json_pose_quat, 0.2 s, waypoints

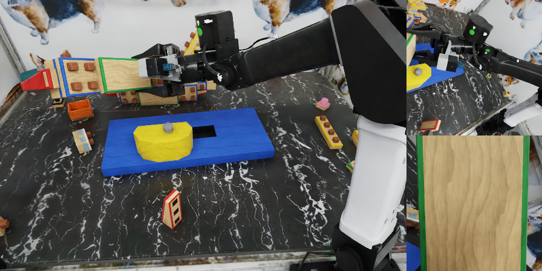R 352 73 228, 13 97 -19, 52 9 85, 64. L 134 155 447, 58 -71 -39, -40 -67 63, 56. Camera -158 -35 505, 74 -4 -67, -6 -100 0
{"right": {"position": [0.352, 0.073, 0.228], "rotation": [0.126, -0.252, -0.728, -0.625], "gripper": 0.064}, "left": {"position": [0.134, 0.155, 0.447], "rotation": [0.402, 0.832, -0.056, 0.378], "gripper": 0.056}}

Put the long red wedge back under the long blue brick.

{"right": {"position": [0.357, 0.065, 0.263], "rotation": [0.127, -0.284, -0.710, -0.631], "gripper": 0.024}, "left": {"position": [0.111, 0.155, 0.468], "rotation": [0.471, 0.795, -0.059, 0.378], "gripper": 0.057}}
